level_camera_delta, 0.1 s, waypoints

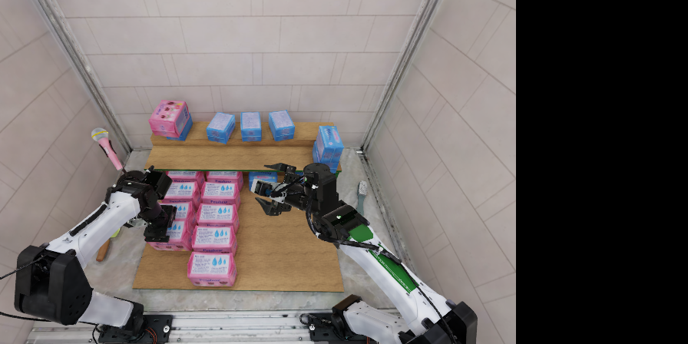R 14 547 411, -74 30 60, -28 67 -69, 92. L -302 746 363, 4 100 7, -5 7 -100, 69. Camera 860, -1 77 64, 100 1 0

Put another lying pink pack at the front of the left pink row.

R500500500500500500501 L491516486491497505459
